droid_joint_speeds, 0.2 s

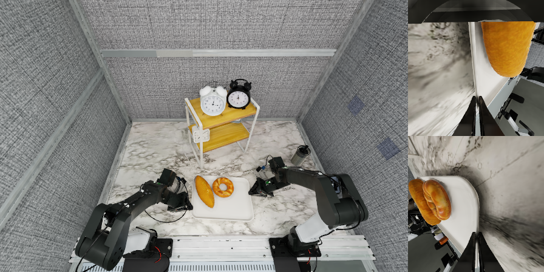R joints 8 92 40 -33 -41 13, 228 -162 23, -3 66 -75, -8 -75 -66, 6. L joints -19 74 29 -34 41 -20, 153 134 41, -8 -67 -74, -3 -74 67, 6. Camera -120 72 880, 64 0 -77, -1 -100 0

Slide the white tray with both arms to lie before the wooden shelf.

[-0.03, 0.03, 0.02, -0.01, -0.03, -0.05, 1.00, -0.01, -0.01, -0.02, 0.04, 0.00, -0.02, 1.00]
